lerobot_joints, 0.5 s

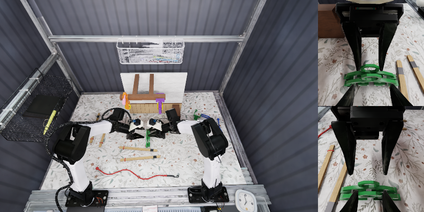R joints 24 111 59 0 -52 -46, 334 -9 74, 2 88 -48, 100 -2 1, 34. L joints -19 110 61 -11 56 56, 331 39 79, -1 -87 -49, -100 2 -1, 49. Camera -131 -53 891, 64 -2 -77, -2 -100 0
{"right_j1.pos": 24.2, "right_j2.pos": 111.5, "right_j3.pos": 59.4, "right_j4.pos": -0.3, "right_j5.pos": -52.2, "right_j6.pos": -46.3, "right_grip.pos": 37, "left_j1.pos": -19.4, "left_j2.pos": 109.8, "left_j3.pos": 60.7, "left_j4.pos": -10.7, "left_j5.pos": 56.0, "left_j6.pos": 55.5, "left_grip.pos": 53}

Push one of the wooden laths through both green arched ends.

{"right_j1.pos": 24.4, "right_j2.pos": 112.4, "right_j3.pos": 59.2, "right_j4.pos": 0.0, "right_j5.pos": -52.4, "right_j6.pos": -46.4, "right_grip.pos": 0, "left_j1.pos": -19.4, "left_j2.pos": 109.8, "left_j3.pos": 60.7, "left_j4.pos": -10.7, "left_j5.pos": 56.0, "left_j6.pos": 55.5, "left_grip.pos": 54}
